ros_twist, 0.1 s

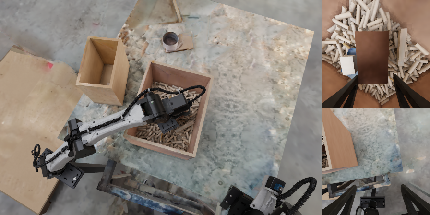R 271 -341 316, 48 0 -88, -1 -100 0, 94. L 402 -9 132, 21 -7 -98, -55 -83 -6, 73. Camera 219 -90 942, 25 14 -96, 50 -87 0

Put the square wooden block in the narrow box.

right_twist: {linear: {x: 0.000, y: 0.000, z: 0.000}, angular: {x: 0.00, y: 0.00, z: 0.00}}
right_gripper: {position: 0.094}
left_twist: {linear: {x: -0.001, y: 0.004, z: -0.001}, angular: {x: 0.00, y: 0.00, z: 0.00}}
left_gripper: {position: 0.074}
